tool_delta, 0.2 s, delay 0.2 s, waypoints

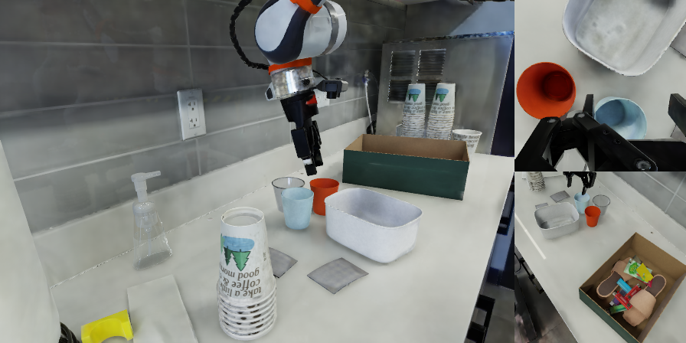R 120 224 664, 23 96 -15, -35 -6 -94, 70. Camera 373, -1 32 95, 100 4 0

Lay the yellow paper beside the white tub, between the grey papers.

R552367494508491461499
